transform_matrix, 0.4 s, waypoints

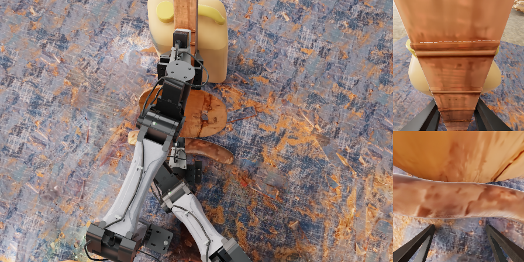R 241 146 17, 45 12 -88, 33 -94 4, 92. L 483 218 300, 84 19 -51, 25 -97 5, 51. Camera 212 78 1137, 12 5 -99, 38 -92 0
right matrix: 0.828 0.331 0.452 0.241 0.313 -0.943 0.117 0.146 0.465 0.045 -0.884 0.017; gripper: 0.092
left matrix: 0.487 0.247 0.838 0.483 0.169 -0.968 0.187 0.218 0.857 0.050 -0.513 0.300; gripper: 0.051

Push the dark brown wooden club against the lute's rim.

left matrix: 0.483 0.244 0.841 0.483 0.168 -0.968 0.185 0.217 0.859 0.052 -0.509 0.295; gripper: 0.091
